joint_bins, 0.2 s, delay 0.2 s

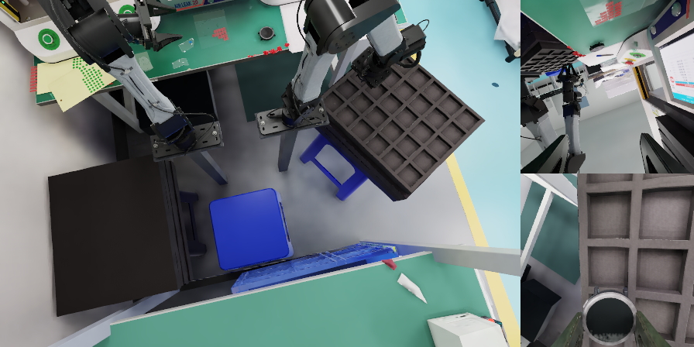R joints -78 95 38 -20 -15 -15, 104 -424 -26, 30 -15 -94, -84 -51 -19, 45. L joints 22 105 66 -89 66 -29, 271 105 151, 12 -94 -32, 94 0 33, 66. Camera -314 -27 799, 21 -1 -98, -21 -98 -4

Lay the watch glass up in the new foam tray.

127 136 128 138 135 126 97 128 128 128 128 128 128 181
